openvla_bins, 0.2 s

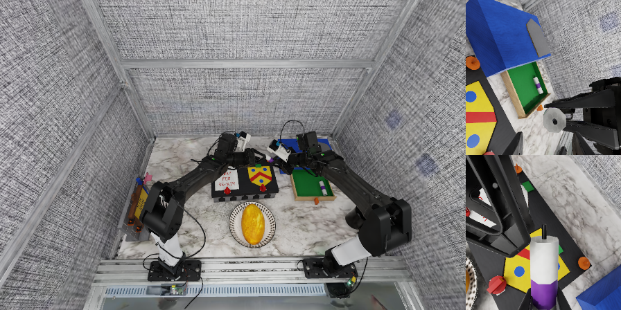R 179 30 831, -60 9 79, 47 -76 44, 19. L 116 13 818, 89 -1 45, 44 -25 -86, 42. Camera 889, 0 -63 -77

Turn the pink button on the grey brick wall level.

128 128 128 128 128 128 0 132 127 131 128 128 128 120
